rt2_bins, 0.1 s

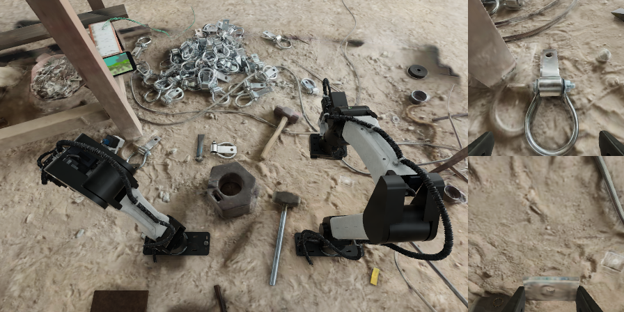R 251 -215 110, 18 0 -98, -7 -100 -1, 44. L 258 424 68, 72 -39 -57, -51 -86 -6, 92. Camera -179 47 816, 52 1 -86, 1 -100 -1

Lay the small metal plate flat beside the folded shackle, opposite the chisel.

0 133 140 128 125 131 151 255 128 128 128 129 129 128 4
